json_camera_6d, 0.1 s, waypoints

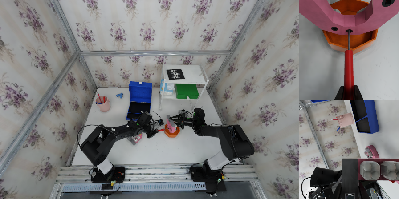R 153 141 852, -95 -9 28, 9 84 54, 21. L 51 228 872, 64 33 70, 28 74 -61, 12. Camera 882, 1 -63 -77
{"right": {"position": [0.153, 0.141, 0.852], "rotation": [0.284, -0.543, 0.790, 0.086, 0.835, 0.543], "gripper": 0.021}, "left": {"position": [0.051, 0.228, 0.872], "rotation": [0.716, -0.584, -0.383, 0.282, 0.744, -0.606], "gripper": 0.012}}

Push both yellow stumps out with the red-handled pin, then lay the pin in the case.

{"right": {"position": [0.153, 0.139, 0.849], "rotation": [0.283, -0.540, 0.792, 0.086, 0.837, 0.540], "gripper": 0.000}, "left": {"position": [0.021, 0.239, 0.863], "rotation": [0.720, -0.579, -0.382, 0.279, 0.746, -0.605], "gripper": 0.000}}
